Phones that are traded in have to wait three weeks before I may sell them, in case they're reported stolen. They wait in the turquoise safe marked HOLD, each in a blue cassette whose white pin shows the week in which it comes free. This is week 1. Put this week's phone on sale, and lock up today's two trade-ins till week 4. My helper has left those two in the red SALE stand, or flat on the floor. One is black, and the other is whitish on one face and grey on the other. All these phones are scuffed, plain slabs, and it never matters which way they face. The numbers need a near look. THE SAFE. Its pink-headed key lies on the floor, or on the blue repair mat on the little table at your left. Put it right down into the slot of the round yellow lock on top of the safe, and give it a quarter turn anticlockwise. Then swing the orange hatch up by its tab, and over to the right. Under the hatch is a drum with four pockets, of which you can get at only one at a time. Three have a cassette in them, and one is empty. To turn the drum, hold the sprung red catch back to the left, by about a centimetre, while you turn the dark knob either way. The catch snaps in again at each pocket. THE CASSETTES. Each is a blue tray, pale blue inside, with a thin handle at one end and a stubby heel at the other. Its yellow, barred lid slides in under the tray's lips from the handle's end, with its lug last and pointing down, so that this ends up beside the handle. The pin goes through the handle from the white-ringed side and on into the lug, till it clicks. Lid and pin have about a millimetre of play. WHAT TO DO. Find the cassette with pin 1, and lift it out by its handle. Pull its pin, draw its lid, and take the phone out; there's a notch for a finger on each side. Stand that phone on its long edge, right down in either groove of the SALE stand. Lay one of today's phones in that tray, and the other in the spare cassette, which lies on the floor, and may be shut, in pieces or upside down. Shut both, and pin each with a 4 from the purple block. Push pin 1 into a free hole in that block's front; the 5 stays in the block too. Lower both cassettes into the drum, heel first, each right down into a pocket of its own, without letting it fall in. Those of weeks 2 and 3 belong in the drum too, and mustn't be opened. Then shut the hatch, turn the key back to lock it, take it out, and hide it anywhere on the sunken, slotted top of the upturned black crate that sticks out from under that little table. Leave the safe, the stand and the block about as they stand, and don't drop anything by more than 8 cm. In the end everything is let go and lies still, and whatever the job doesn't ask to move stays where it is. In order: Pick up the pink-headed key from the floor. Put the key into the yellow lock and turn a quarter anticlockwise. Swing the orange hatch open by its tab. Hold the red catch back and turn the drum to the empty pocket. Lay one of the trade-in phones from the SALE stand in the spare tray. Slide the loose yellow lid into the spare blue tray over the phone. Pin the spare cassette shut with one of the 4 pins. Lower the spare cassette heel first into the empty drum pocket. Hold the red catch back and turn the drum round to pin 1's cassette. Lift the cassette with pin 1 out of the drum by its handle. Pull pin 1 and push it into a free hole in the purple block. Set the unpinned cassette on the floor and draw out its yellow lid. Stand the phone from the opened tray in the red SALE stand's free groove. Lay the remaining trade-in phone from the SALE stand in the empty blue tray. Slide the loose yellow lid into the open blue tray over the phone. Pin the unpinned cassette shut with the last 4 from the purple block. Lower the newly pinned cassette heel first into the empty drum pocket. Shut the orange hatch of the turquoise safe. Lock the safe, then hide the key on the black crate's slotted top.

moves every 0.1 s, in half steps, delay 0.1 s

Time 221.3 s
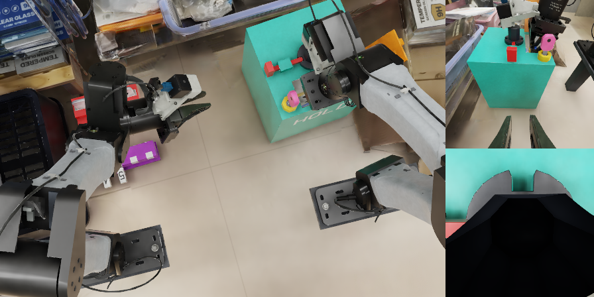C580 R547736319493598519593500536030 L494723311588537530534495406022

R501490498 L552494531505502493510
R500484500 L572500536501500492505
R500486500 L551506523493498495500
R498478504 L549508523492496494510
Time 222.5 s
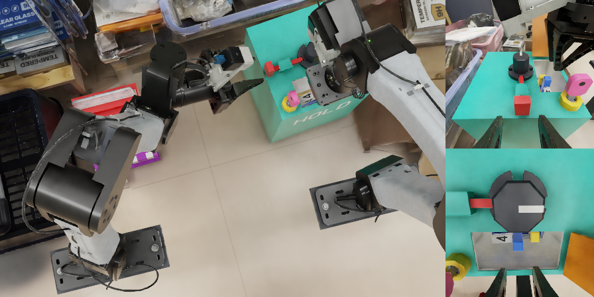C580 R548723317497599512594499534030 L517722324591527531533500405041

R480460533501546507500 L505504498
R482466532498552506500 L505504498
R482466534498556506500 L505504498
R482464538500556506500 L503504499
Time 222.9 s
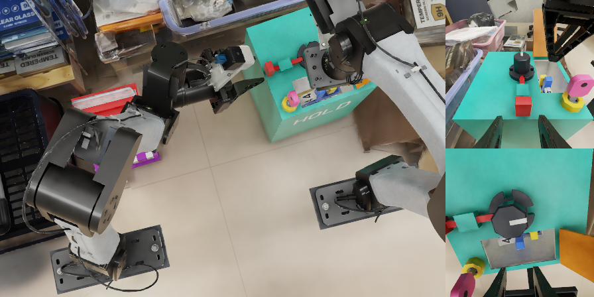C580 R547719321499600508599499516030 L518722325591527532533500406041

R483464541500558506507 L501504498
R484462543498558506507
R483462545498558506511
R484462548498558506508
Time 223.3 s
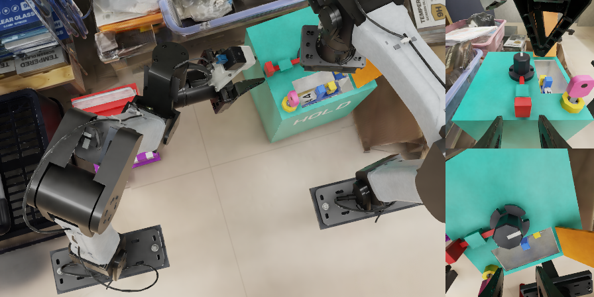C580 R545715325502600503600498491038 L518722325591527532533500406041

R485468546500556506510
R486474544500554506507
R488480530501540507500
R491490522503528508500
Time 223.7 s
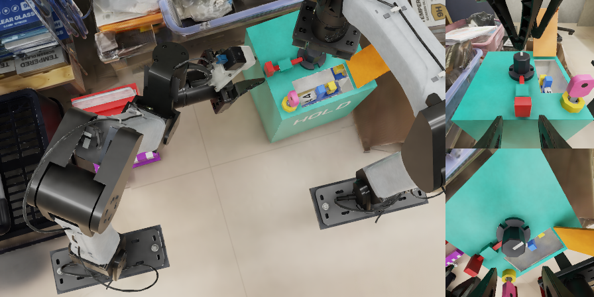C580 R543713331504600498595496468049 L518723325591528532533500406041

R492498514505518509500
R493502512505512509500
R494506510505510509500
R495512507503510508500
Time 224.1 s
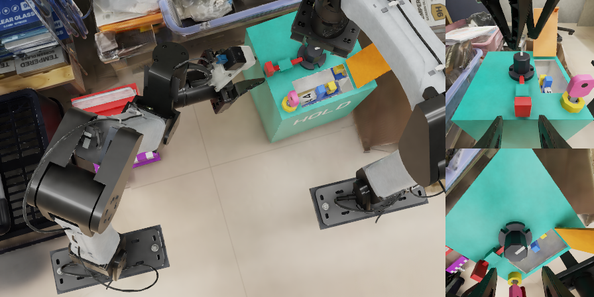C580 R543713332504600499592496462049 L518723325591528532533500406041

R497518503500508506500
R497514501500508506500
R497508501500508504500
R497504501500508504500
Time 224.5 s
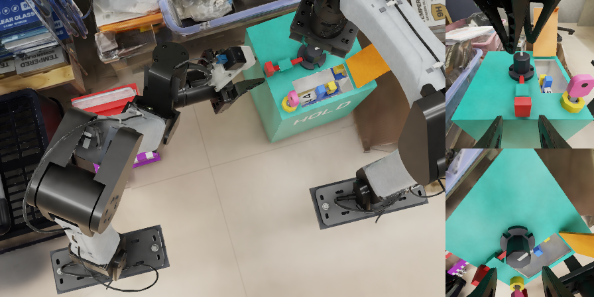C580 R543715333503600499592497461049 L518723325591528532533500406041

R497502501502506505500
R496502500501506507500
R496502500501506507500
R496498498500506504500
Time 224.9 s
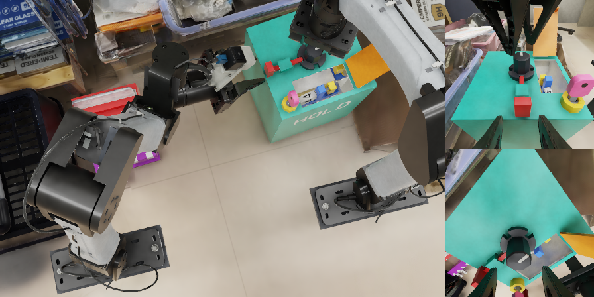C580 R543716333503600499591497460049 L518723325591528532533500406041

R498496499
R500496500
hold
R500496500
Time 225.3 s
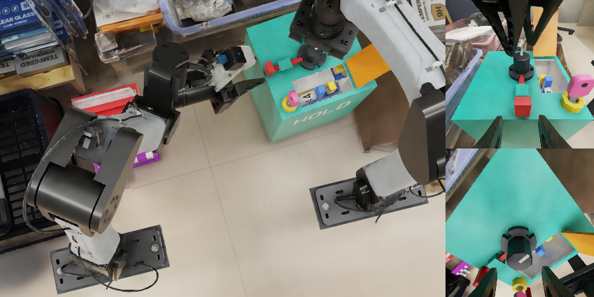C580 R542716333502600499591498458049 L518723325591528532533500406041

R500496500
R499496502
R500496500
hold
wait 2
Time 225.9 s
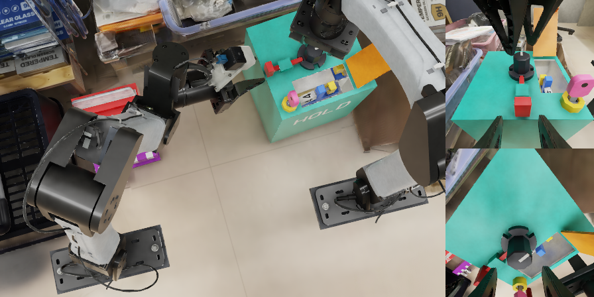C580 R542716333501600499590499457050 L518723325591528532533500406041

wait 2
R498510499 L509502499
R496520498499498502500 L515504500498500499500
R497524497 L522506505
R498524495 L522502514
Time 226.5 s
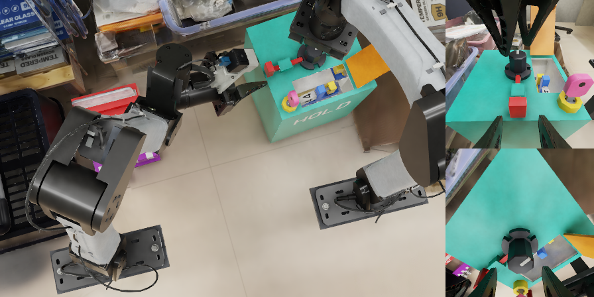C580 R542717333501600500590499457050 L520724323591529530532498405041

R499516497 L518492518503496497500
R499514497 L517486522506496496500
R499514497 L517486522506496496500
R499518497 L519488521505496498500
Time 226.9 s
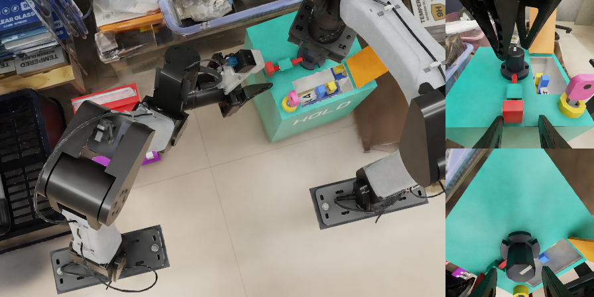C580 R542720333500600500590500457050 L522726323591529529532497405041

R499514497 L514488519505496498500
R498514499 L508486518505496498500
R498518499 L504486517505496498500
R499520497 L504484517506496496500
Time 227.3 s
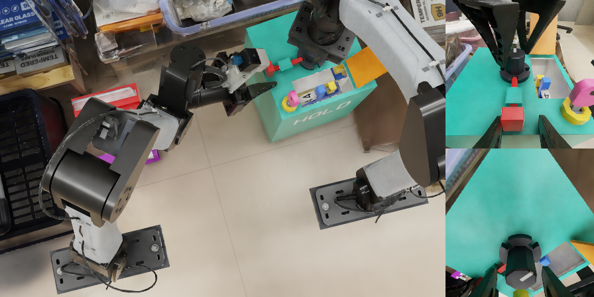C580 R542721333500600501590500457050 L524727324591530530532497405041

R500516496 L505486515506496496500
R499510497 L505486515505496498500
R498508499 L502488512
R498508499 L501492507
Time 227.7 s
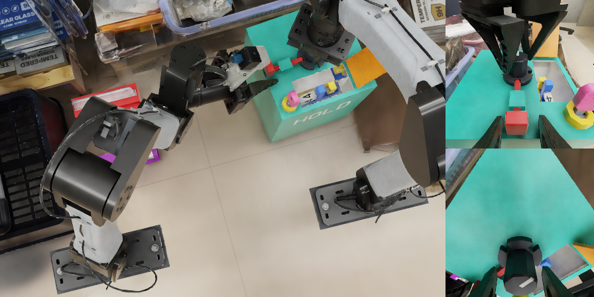C580 R542723333500600501590500457050 L524726325591528531533498406041

R498508499 L500496504
R500508500 L499496502
R500506500 L500496500
hold
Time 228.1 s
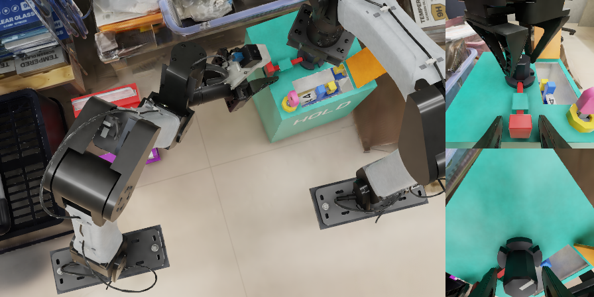C580 R542723333500600500590500457050 L524725326590528532534498406041

hold
R500500500500498500460 L500498500500502500460
R500500500500500500460 L500498500500502500460
R500500500500500500471 L501498498501502498482
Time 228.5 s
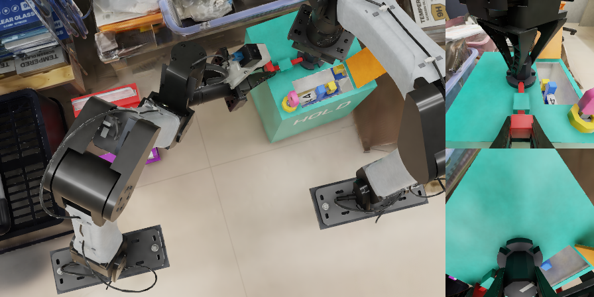C580 R542724333500600499591499458030 L524725326590528532534499406020

R500500500500500500471 L501496498501502498482
R500500500500500500471 L501498498500502500482
hold
hold
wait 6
